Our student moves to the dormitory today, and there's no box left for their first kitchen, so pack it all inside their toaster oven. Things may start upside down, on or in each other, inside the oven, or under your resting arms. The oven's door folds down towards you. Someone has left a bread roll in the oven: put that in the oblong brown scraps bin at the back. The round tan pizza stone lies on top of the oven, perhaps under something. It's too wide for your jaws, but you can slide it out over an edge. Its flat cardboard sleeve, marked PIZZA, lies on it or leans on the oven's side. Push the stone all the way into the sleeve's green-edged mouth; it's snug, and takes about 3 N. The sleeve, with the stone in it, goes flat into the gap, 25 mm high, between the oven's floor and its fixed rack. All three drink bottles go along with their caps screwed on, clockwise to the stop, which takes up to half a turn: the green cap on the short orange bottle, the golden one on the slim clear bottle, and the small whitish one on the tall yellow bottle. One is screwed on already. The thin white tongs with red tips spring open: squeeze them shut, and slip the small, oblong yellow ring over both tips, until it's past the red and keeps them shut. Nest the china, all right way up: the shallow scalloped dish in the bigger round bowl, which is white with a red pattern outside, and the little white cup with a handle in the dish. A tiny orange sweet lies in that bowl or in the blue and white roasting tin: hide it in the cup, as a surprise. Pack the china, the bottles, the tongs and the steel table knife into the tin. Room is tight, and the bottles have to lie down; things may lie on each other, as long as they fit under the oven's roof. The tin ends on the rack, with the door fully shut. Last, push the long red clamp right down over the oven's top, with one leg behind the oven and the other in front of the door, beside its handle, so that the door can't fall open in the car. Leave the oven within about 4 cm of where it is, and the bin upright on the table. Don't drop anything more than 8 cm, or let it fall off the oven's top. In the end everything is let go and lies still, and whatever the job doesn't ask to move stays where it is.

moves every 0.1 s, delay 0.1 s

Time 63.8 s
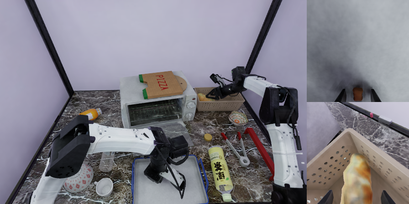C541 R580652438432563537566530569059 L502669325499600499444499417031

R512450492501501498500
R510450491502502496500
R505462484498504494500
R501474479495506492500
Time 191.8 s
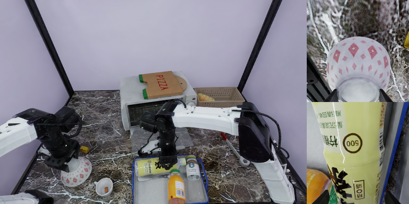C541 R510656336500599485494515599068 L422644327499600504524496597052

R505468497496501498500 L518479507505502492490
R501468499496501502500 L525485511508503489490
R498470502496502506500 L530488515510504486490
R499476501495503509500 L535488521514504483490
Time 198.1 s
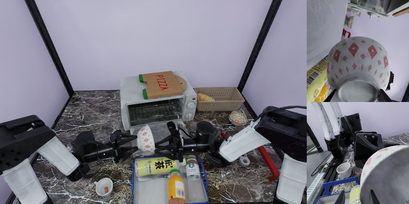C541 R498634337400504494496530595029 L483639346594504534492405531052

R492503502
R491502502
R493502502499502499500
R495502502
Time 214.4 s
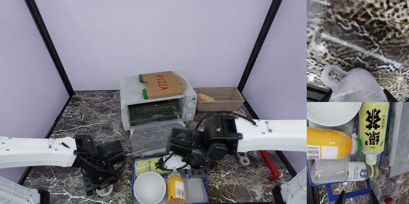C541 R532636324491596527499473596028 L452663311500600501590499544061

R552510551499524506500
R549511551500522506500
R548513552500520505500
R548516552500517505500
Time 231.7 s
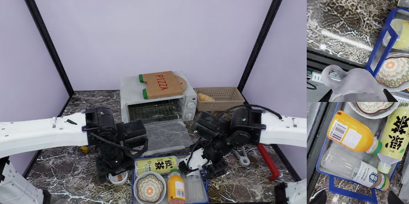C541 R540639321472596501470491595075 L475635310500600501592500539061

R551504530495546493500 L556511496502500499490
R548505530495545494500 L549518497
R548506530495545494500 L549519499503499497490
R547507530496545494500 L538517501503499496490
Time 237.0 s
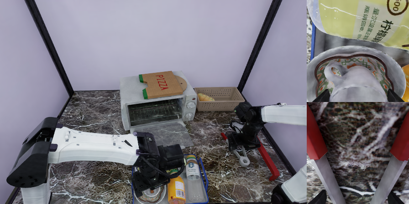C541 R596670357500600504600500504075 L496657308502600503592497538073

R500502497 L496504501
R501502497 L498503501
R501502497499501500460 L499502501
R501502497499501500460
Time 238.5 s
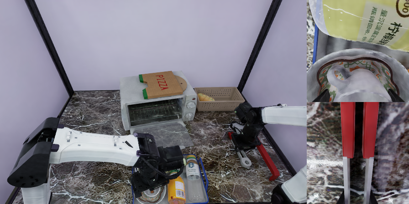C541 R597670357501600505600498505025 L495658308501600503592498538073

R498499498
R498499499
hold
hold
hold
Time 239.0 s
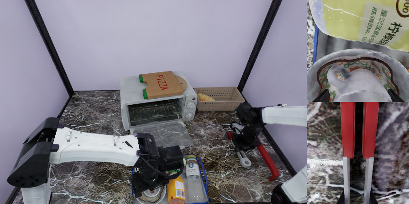C541 R596670356500600505600499505025 L495658308501600503592498538073

hold
hold
hold
hold
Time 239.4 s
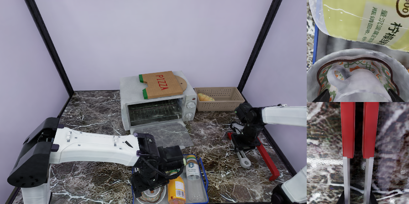C541 R596670356500600505600500504025 L495658308501600503592498538073

hold
L495491499500500502500
L491482498499500504500
L490470498499500504500
L492459499
L498449500500500499500
L502444501501500496500
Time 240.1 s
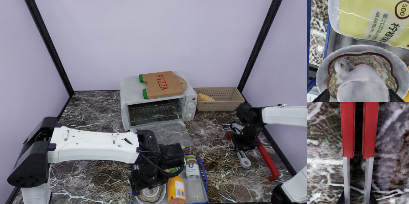C541 R596670356500600505600500504025 L494652308497600503592502538073

L498446504502503494500
L493451507502505492500
L479459512503509491500
L470464518504513490500
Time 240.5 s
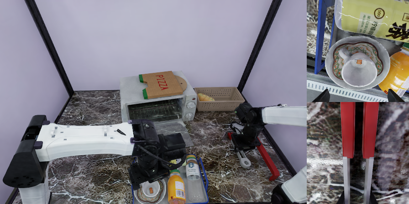C541 R596670356500600505600500504025 L495641309503600504594496535073

L456473527505518490500
L449479533507522490500
L447485538510524489489
L447488541512526488489
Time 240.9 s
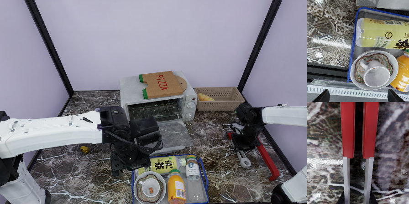C541 R596670356500600504600500504025 L477636318509599507597490522069

L448493543515526489493
L450497545517526490500
L452503544519525492500
L453507544520524494500
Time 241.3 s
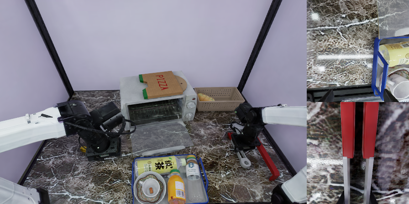C541 R596670356500600504600500504025 L456637331517597517598482505063

L453511542522522496500
L453513542523521497500
L452516541524520500500
L450517541525519503500
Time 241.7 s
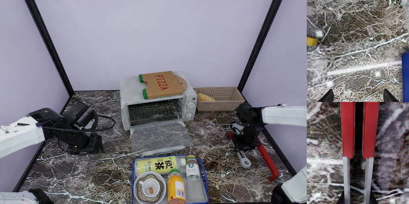C541 R596670356500600504600500504025 L435645340518594528598484492063

L455517536524518506500
L458516532523517507500
L469511526520516507500
L475507522517514506500
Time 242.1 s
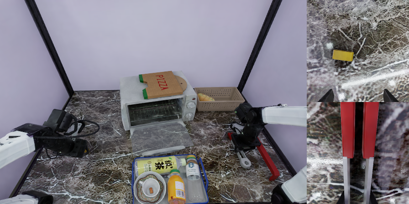C541 R596670356500600504600500504025 L417655345513591539598494482063

L490498519514512504500
L499492517512510501500
L505489515510508499500
L506489512508505498500
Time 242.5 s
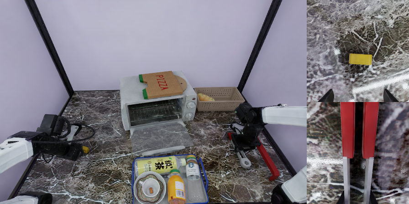C541 R596670356500600504600500504025 L413658348511589543597500474063

L505490510507504497500
L505491509506503497500
L504492508505502497500
L503495505503501498500
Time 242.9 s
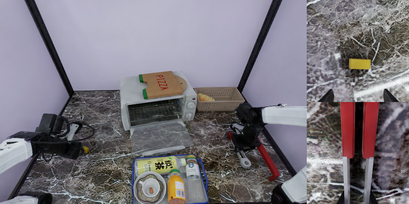C541 R596670356500600504600500504025 L414656350514587547596500472063

L502497503
L501498501
hold
hold
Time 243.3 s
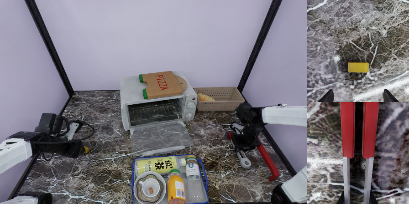C541 R596670356500600504600500504025 L415655350515587548596499471063

hold
L501505510502500500500
L503511519504501500500
L503511518504501500500
L504517515
L504519510501501500500
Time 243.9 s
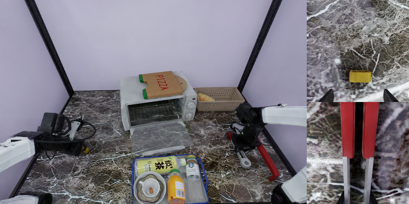C541 R596670356500600504600500504025 L415659354515586549596500471063

L504518510501502500500
L504514507
L504512506
L504511504500502500500
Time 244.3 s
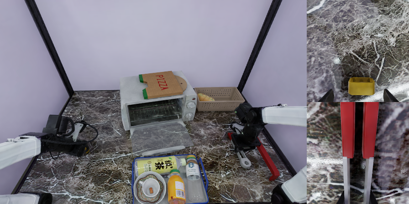C541 R596670356500600504600500504025 L415663357515585550596500471063

L504513503
L503514502
L504511500
L503511500498502501500
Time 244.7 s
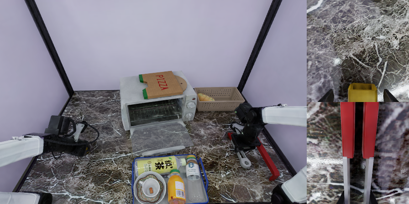C541 R596670356500600504600500504025 L416665358516585550596500471063

L503511499498502501500
L503513498497502501500
L503510498498502501500
L503508497
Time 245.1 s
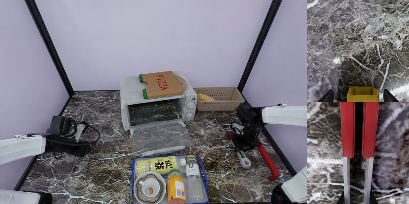C541 R596670356500600504600500504025 L416667359516586549596499470063

L503506497
L503506496
L503506496
L503506496
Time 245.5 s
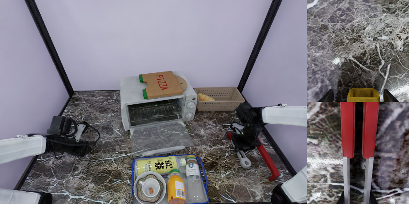C541 R596670356500600504600500504025 L416667359516586549595500470063

L502505496
L501503497
hold
hold
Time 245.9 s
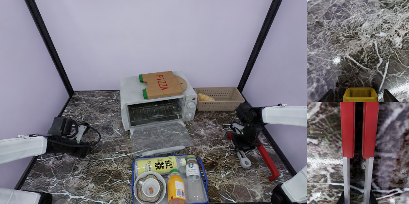C541 R596670356500600504600500504025 L416668358516586548595500469063

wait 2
L499501500499500500460
L500501500499500500460
L500501500499500500460
L499500500499499500465
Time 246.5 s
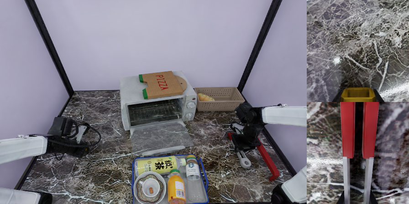C541 R596670356500600504600500504025 L416668358516586548595500469036

L499500500500499500465
L500500500500499500465
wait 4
R501491494497500500490 L499496495497500500490
R501481488494500499490 L498491490495500501490
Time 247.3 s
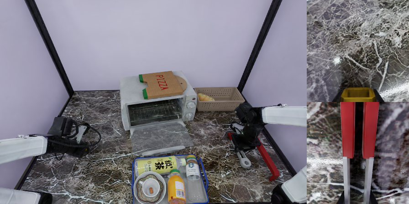C541 R596669356500600504600500504025 L416668358516586548595500469036

R501467493497500499490 L498479491495500500490
R501458499501500499490 L499467494497500500490
R498456506507499499490 L502456503502500498490
R494460510510497499490 L504452508504500497490
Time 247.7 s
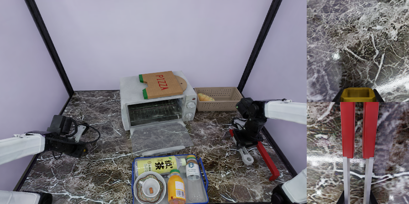C541 R596659358500600505600500504025 L416663356516588544595499469036

R484469510515492497490 L512458508504500493490
R474475510519488496490 L518462508504500489490
R464476513525484495490 L532464510505500482490
R459477517530483496490 L543462513507500476490
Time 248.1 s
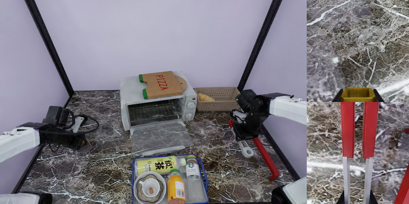C541 R589649360502598520599495516025 L419654358520586547595495469036

R454479518533482496490 L556458515507500469490
R450478521536482496490 L565453517508500464490
R447475523538481497490 L571452514506500459490
R445471525540480499490 L575452511505501457490
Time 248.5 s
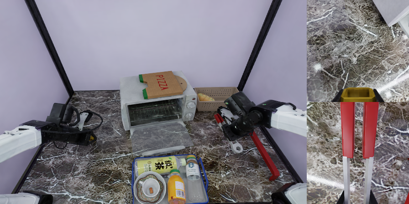C541 R574644361497588547592484536025 L435648360541577548591471469036

R446469525540480499490 L576457502500503456490
R445467524541479499490 L575464493496506456490
R447466521540479499490 L570471480491509458490
R448465518540479499490 L566473472488511459490
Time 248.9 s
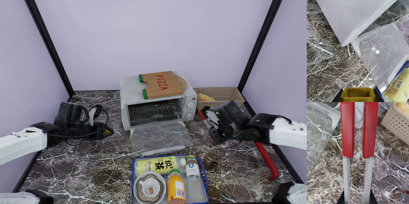C541 R558639364485571569581468550025 L457641358568559544573440468036

R452464513539480499490 L560468464487514460490
R453464508538481499490 L555465459486517461490
R455467501537481498490 L545466453485519464490
R457471495535482497490 L537466449484521466490
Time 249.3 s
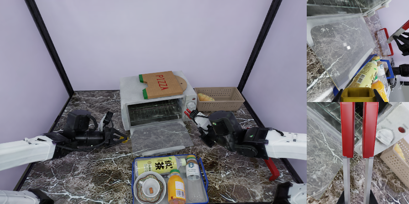C541 R544634364471549582567449555025 L473638347588539527546415474036

R460473488535482495490 L528469445484523470490
R462473483534483495490 L521470444485524473490
R465475475534483494490 L517472442484525477490
R466476469534484493490 L516473440483525480490
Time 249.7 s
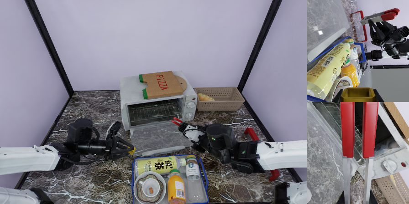C541 R532633358457532584548429551025 L481635331598520504520403486036

R468481459534483491490 L516475437480526484490
R469484453534482489490 L517476436479526487490
R472487450532482489490 L519481449479523491490
R475488451530483488490 L520486462481519494490
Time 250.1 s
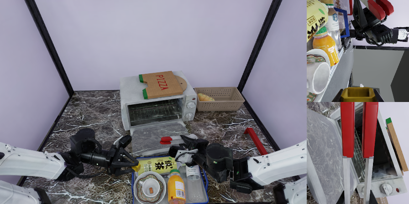C541 R522637344442519580522410538025 L487632312597508477509401506036

R480487458526486491490 L520488484488512496490
R485488465523488493490 L521485500495507495490
R494487479516494498490 L516478507501504492490
R501487490510497502490 L510478506503503492490
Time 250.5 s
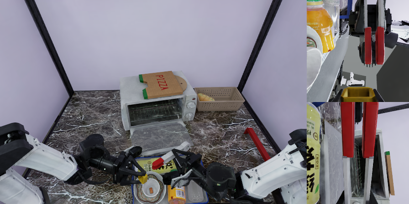C541 R515638332433513573503402520025 L493634310595505468512403520036

R505486496506500505490 L503483501504503494490
R506487497504500506490 L502484499504503494490
R506489497503500506490 L502485500504502494490
R505490497502499506490 L502485500504502494490
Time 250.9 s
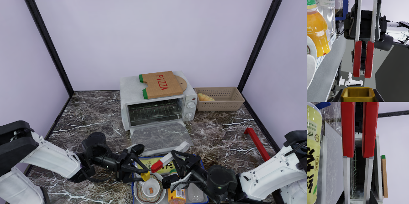C541 R515637332433510573502401516025 L493633310595504468511403520036

R504490497501499506490 L502486500504502495490
R501490497501499506490 L501490500503501497490
R499490498501499506490 L500495500
R499491498500499504490 L499497500
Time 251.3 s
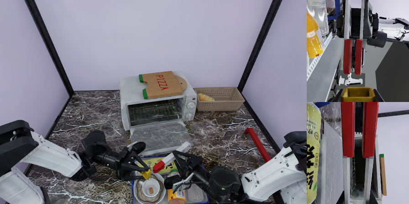C541 R516636331432508573505401515025 L494630310594501466508402517036

R500495500
hold
hold
L500503501
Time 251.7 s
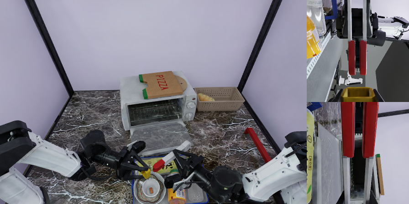C541 R516634331432505573508401515025 L494629310594500466506402516036

R500503500 L500503501
R500504500 L500503501
R500504500 L500502501
R500504500
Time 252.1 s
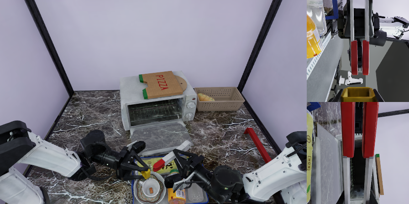C541 R516634331432506573507401515025 L494629310594501466507402517036

R500502500
hold
hold
hold
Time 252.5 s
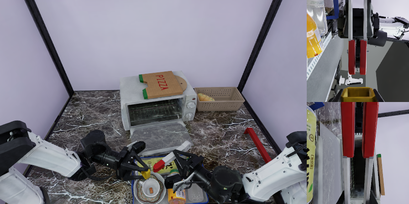C541 R516635331432507573506401515025 L494630310594501466508402517036

hold
L503501502500500499490
L507502503499501498490
L510502505
